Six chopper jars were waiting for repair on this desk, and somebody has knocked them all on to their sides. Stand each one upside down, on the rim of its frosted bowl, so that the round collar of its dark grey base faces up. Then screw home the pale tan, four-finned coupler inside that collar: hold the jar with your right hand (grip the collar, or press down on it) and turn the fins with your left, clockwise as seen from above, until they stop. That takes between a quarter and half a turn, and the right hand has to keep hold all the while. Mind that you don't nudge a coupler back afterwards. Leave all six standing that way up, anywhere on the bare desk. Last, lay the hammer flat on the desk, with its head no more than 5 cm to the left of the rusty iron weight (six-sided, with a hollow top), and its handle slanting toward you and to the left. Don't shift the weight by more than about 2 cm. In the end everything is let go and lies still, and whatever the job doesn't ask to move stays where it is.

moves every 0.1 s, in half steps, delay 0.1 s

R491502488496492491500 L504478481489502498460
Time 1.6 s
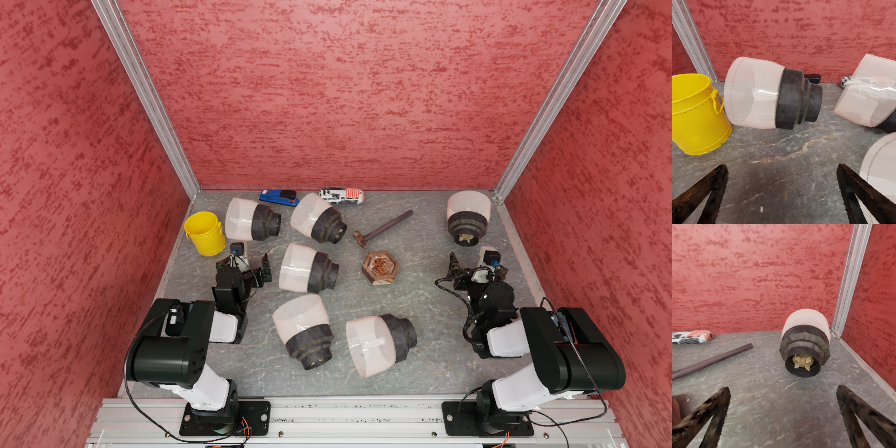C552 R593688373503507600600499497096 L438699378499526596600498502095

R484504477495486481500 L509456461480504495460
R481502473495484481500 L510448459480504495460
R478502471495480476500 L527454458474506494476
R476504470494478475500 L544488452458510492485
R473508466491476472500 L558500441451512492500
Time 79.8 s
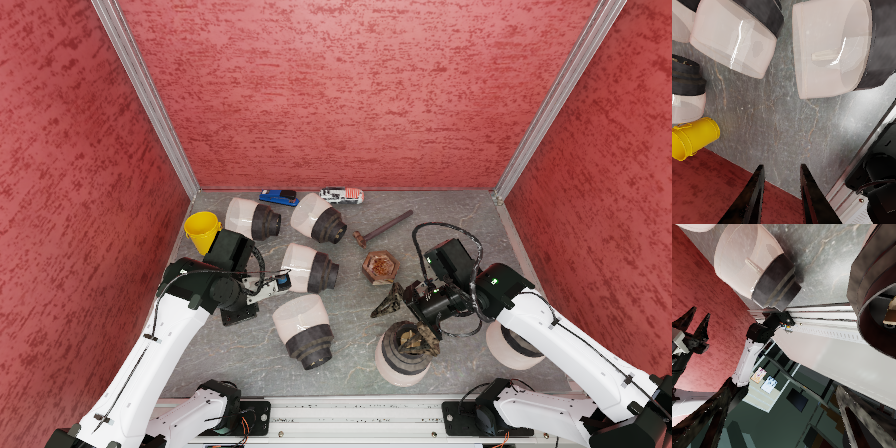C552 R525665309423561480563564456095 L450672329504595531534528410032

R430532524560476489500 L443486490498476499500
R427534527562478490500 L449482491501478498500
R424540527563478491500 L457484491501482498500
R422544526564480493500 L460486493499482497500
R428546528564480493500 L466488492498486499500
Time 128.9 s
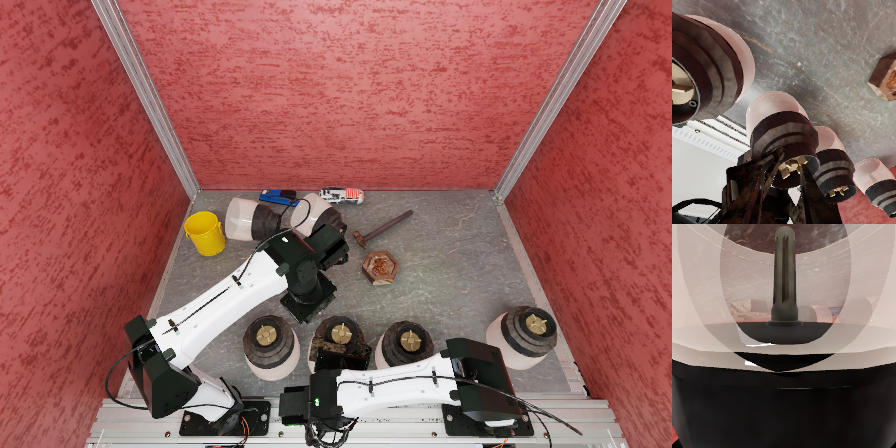C552 R506684318510540591401493513076 L492674321514599503572488569032

R510506511525490468490 L544500472486530504500
R510508511525490468490 L541500473486528504500
R511508509523492469490 L526500476489522503500
R511506509521492468490 L521502475492520502500
R511506509521494468490 L519502476492518502500
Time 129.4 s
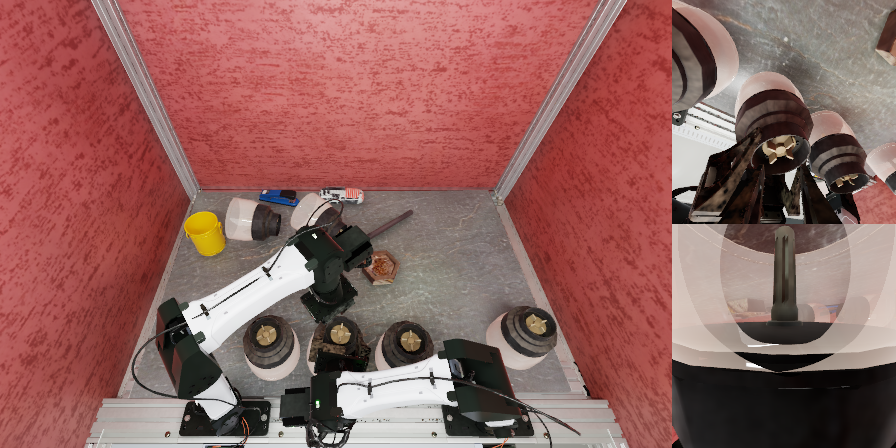C552 R506685318508537592401493512076 L500675320513599496581492558032

R512506507520494470490 L518500478492516502500
R512506507520494470490 L518502481492516502500
R514506508517494471490 L514504480492514502500
R515504506514494471490 L514504480494514503500
R516502505510498478490 L514506480494512503500
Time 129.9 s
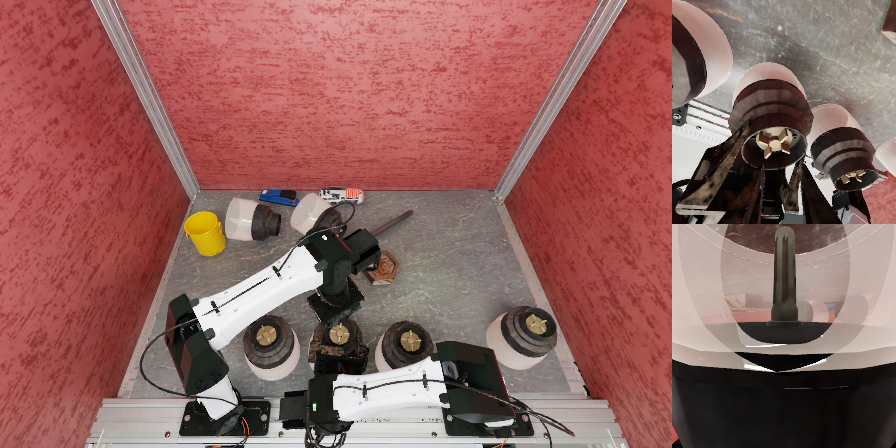C552 R505686318508532594400497509076 L503676318512599493585493552032

R514500504506498482490 L513508482495512501500
R512496503503500488490 L509508484495510501500
R508494502501500494490 L507504488496508500500
R504492500 L504504489495506501500
R502492501 L504504489495506501500
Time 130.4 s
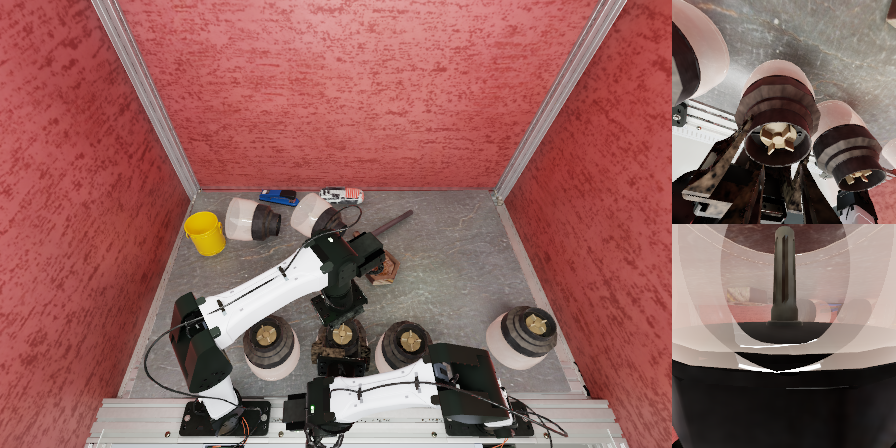C552 R507687319510528595400505509076 L505677317511599492587494550032

R502492501 L503504488495506501500
R499494502 L503502488496506502500
R500494500 L502502489
R500494500 L501500491
R500494500 L499498495
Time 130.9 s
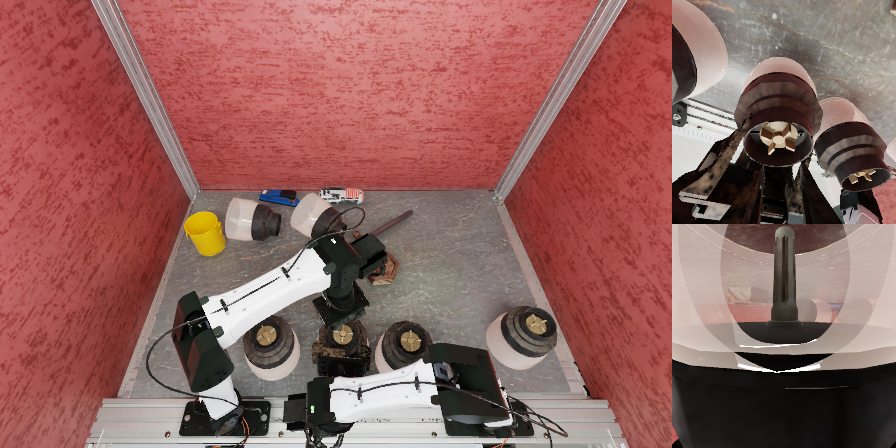C552 R507687319510528595401505509076 L506678316511599490588495548032

R500494500 L497498498
R499494502 L498496499
R499494502
R500494500
R498494499
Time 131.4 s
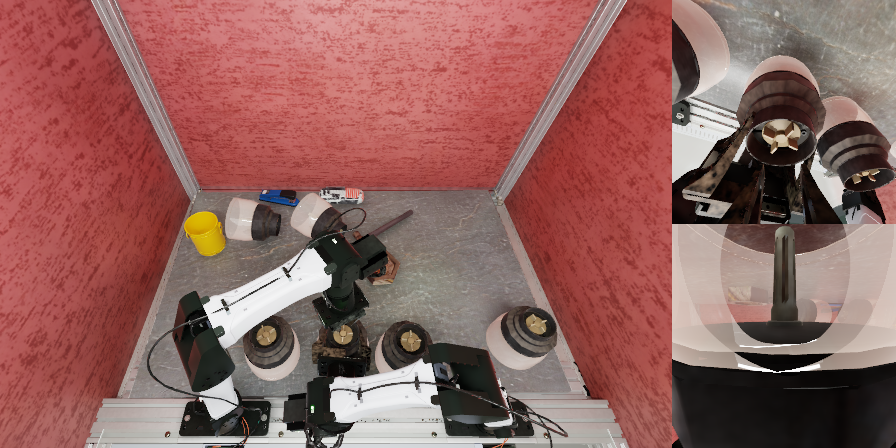C552 R507687319510528595401506509076 L505678316510599490588496547032

R498494499
R499494502
R499504502 L500508500496488502500
R497514501 L498514499494476506500
R498512499 L498522499491466511500
R498512499 L498530499489460515500
R498512499 L497536498489468515500
R497512501 L497536498491478516500
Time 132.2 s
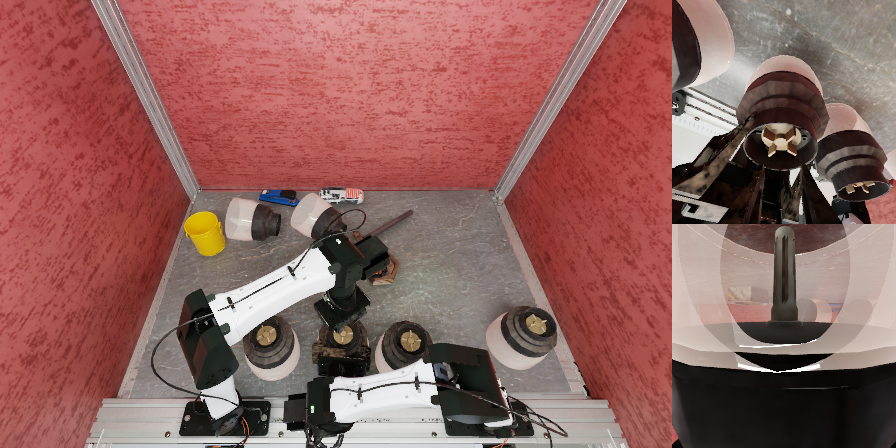C552 R507687319510528595401506509076 L506680316507599488582501558032

R497512501 L495532497493488512500
R498512499 L497526498495492509500
R498512499 L495524497495494509500
R498512499 L495524497495494509500
R500512500 L495530497494496510500
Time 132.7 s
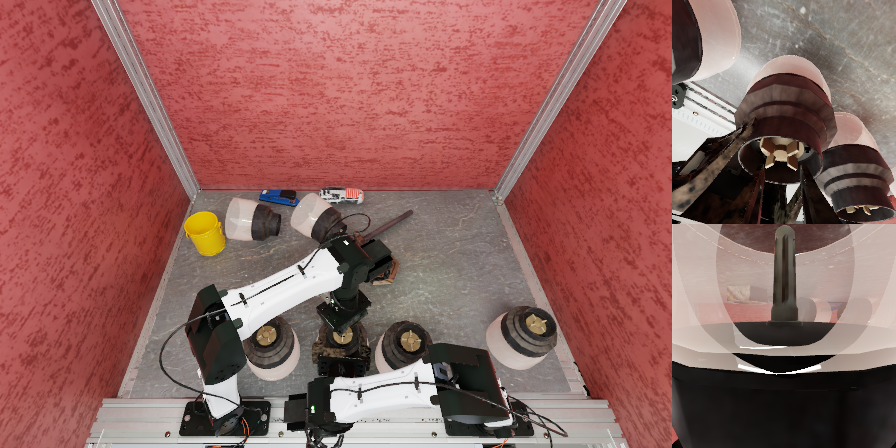C552 R507687319509527596400505508076 L506683316503599485578507562032

R500512500 L495530497494496510500
R500512500 L495526497495496509500
R501512498 L495518497496496507500
R501512498 L495514497497496505500
R501512498 L494512499
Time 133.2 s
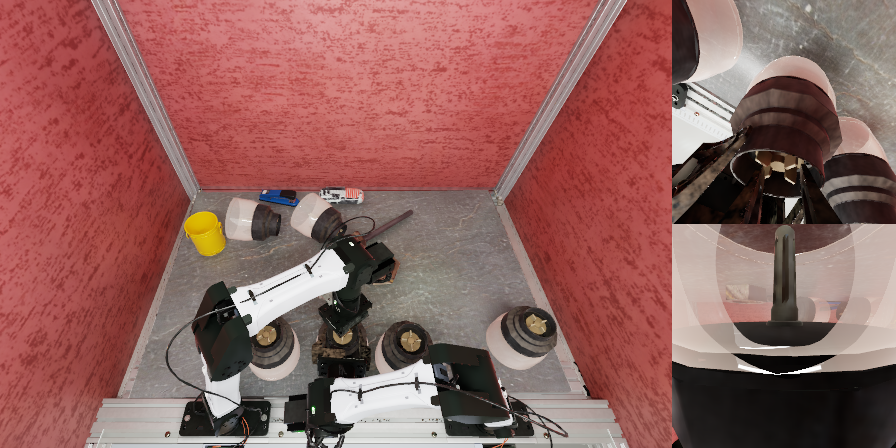C552 R507687319509527596400505508076 L506686315500598483577511562032

R501512498 L494512499
R501512498 L494512499
R501512498 L494510499
R501512498 L496508500
R501512498 L497506501
R501512498 L497506501
R501512498 L498506499
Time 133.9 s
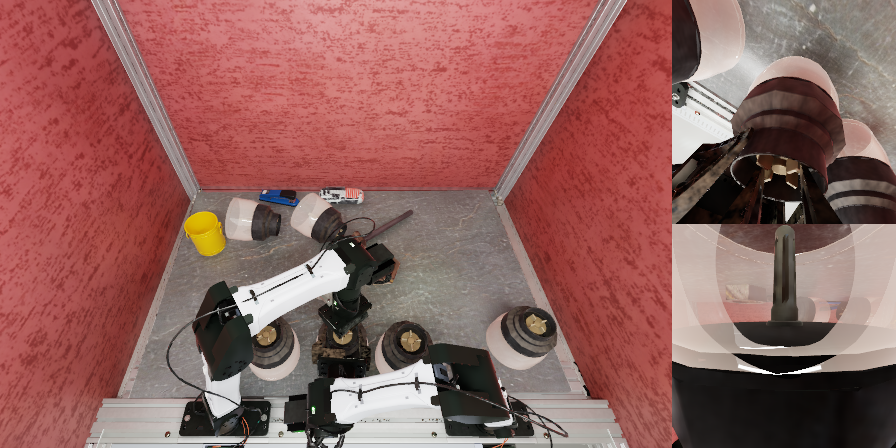C552 R507687319509526596400505508076 L506687315499598482576512563032

R501512498 L498506499
R501512498 L498506499
R501512498 L497506501
R501512498 L497506501
R501512498 L498506499
R501512498 L498506499
R501512498 L498506499499540495500
R501512498 L497506501499578486500
R501512498 L498506499498612480500
R501512498 L498506499500630477500
R501512498 L498504499499638474500
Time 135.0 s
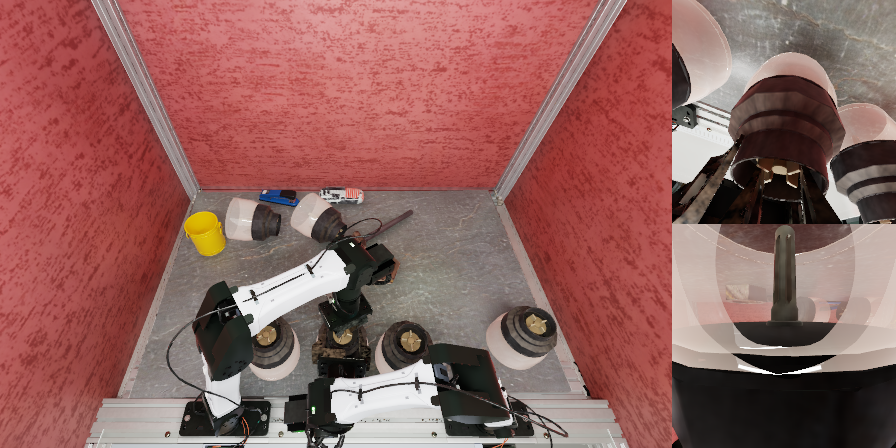C552 R507687319509526596400505508076 L505687315500598481593507536032

R501512498 L497504501499642474500
R501512498 L498502503500644472500
R501512498 L498502503500646472500
R501512498 L500502504501646470500
R501512498 L501504505501648470500
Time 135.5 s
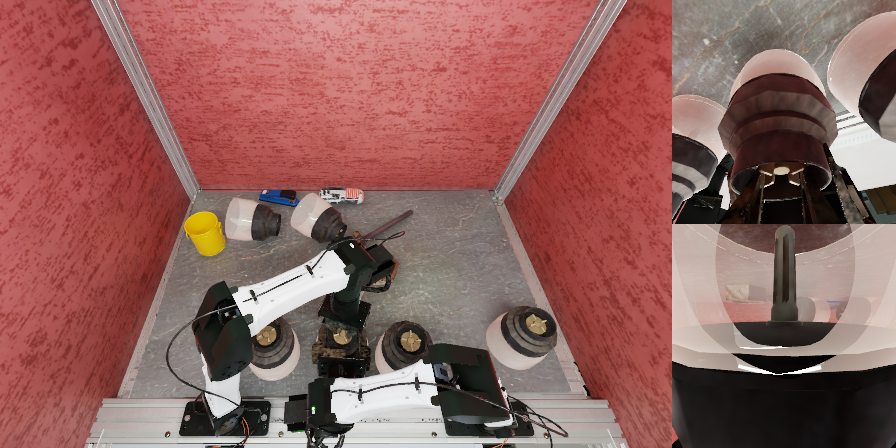C552 R507687319509526596400505508076 L504687315500598480590491457032

R501512498 L501504505501648470500
R501512498 L503506506501648470500
R501512498 L504506505501648470500
R501512498 L506506506501648470500
R501512498 L506506506499648469500
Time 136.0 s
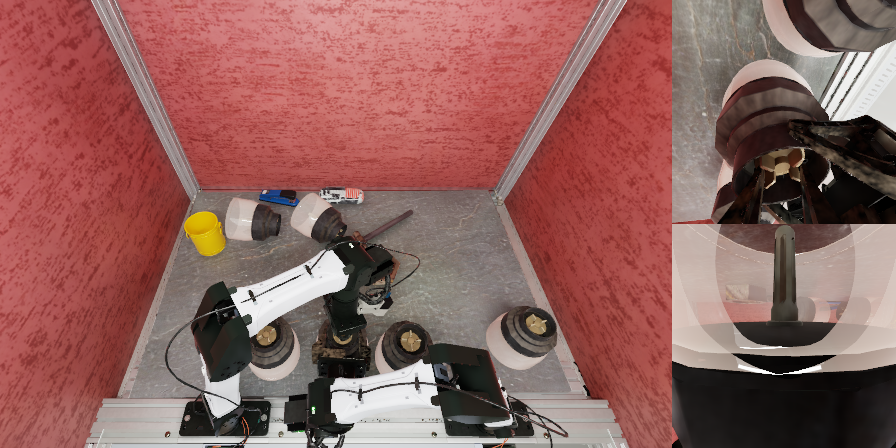C552 R507687319509526596400505508076 L504687317499598479526481405032

R501510498 L506506506499648469500
R501512498 L507506504500632472500
R501512498 L508506502498616476500
R501512498 L508506502498590480500
R501512498 L508506502498572483500
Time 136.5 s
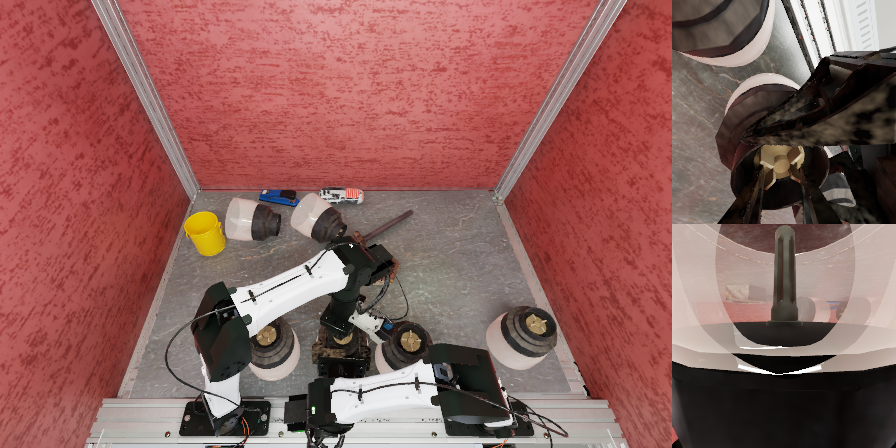C552 R507687319509526596400505508076 L505687317497598480451481415032

R500510500 L508506502498548487500
R500510500 L508506502500532493500
R501512498 L509506505500520496500
R499510497 L509506505500520496500
R501510498 L508506507500518496500
R501512498 L508506507501518494500
R501510498 L509506505500518496500
R501512498 L509506505500518496500
R500510500 L509506505500518496500
R500510500 L506506506500518496500
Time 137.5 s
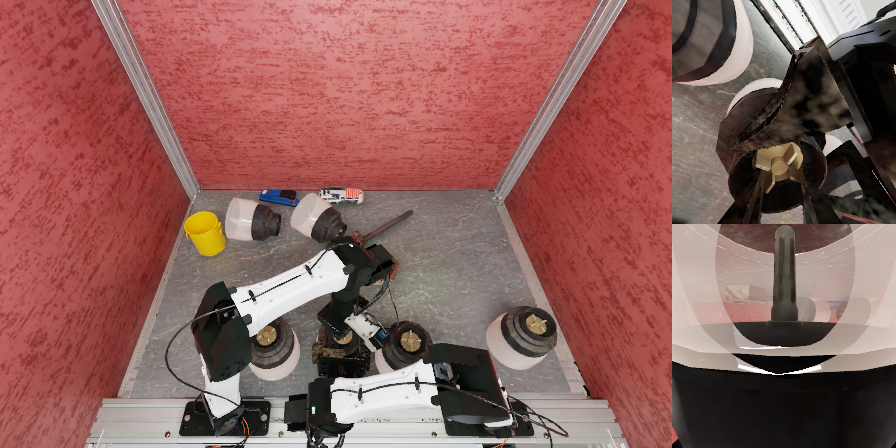C552 R507687319509527596400505508076 L505687317497598479436482425032

R501510498 L506506506501518494500
R499510497 L506506506501518494500
R499510497 L507506504500518496500
R500510500 L507500504504518493510
R500510500 L507494504505518491510
R500510500 L508470507510512483506
R499510497 L509448508516504477500
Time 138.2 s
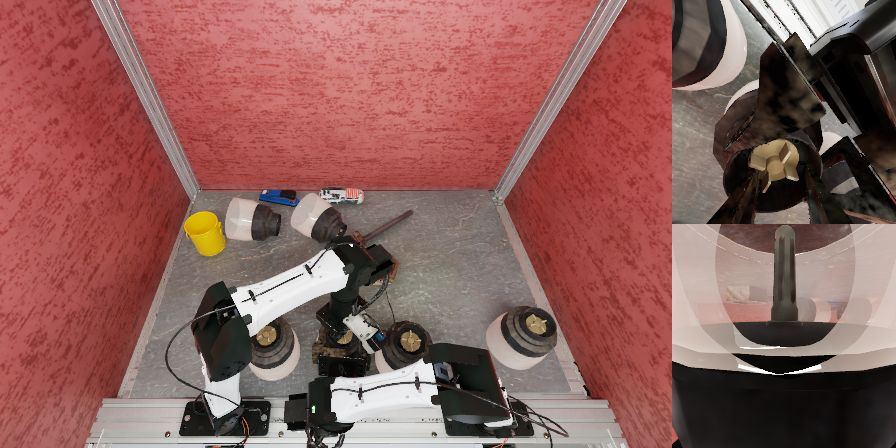C552 R507687319509527596400505508076 L505687317497598479431482430040

R499510497 L510424506523500469500
R498510499 L506404501525498466500
R500510500 L494406506520492470500
R500510500 L489422510512486475500
R498510499 L480444523508474479500
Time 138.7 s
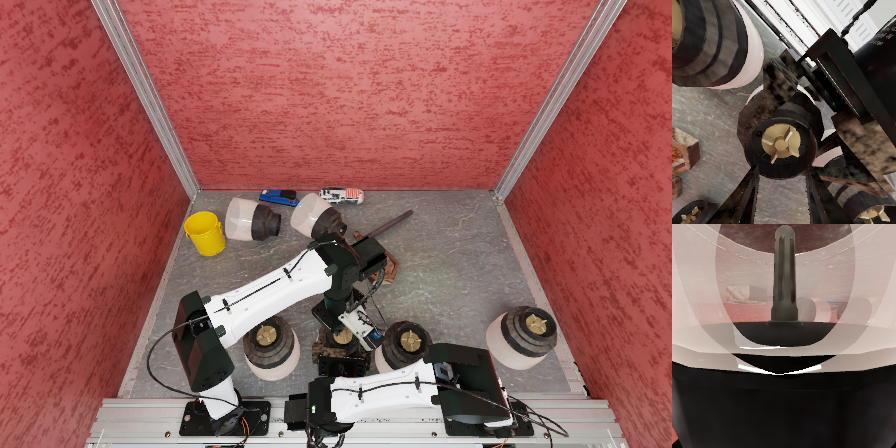C552 R507687319509527596400505508076 L505679318509599488428498431041

R499510497 L468456530502464480500
R499510497 L459462534502454476500
R500510500 L459466534500448472500
R500510500 L466472534501446470540
R500510500 L475472539502444469540
